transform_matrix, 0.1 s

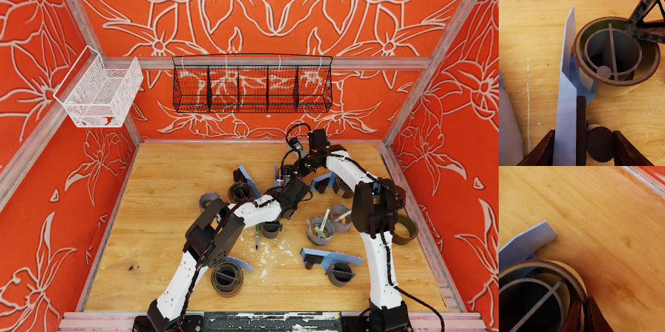R 565 -126 51, 43 35 -83, 65 -76 2, 7. L 434 -52 48, 72 -4 -69, -7 -100 0, 53. Camera -126 68 894, 64 0 -77, 0 -100 0
right matrix: 0.627 0.649 0.431 0.565 0.549 -0.761 0.347 -0.126 0.553 0.019 -0.833 0.051; gripper: 0.007
left matrix: 0.689 -0.065 0.722 0.434 -0.048 -0.998 -0.045 -0.052 0.724 -0.004 -0.690 0.048; gripper: 0.053

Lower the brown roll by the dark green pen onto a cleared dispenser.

right matrix: 0.625 0.650 0.432 0.565 0.548 -0.760 0.351 -0.126 0.556 0.017 -0.831 0.051; gripper: 0.000
left matrix: 0.690 -0.064 0.721 0.434 -0.048 -0.998 -0.043 -0.052 0.722 -0.004 -0.692 0.048; gripper: 0.012
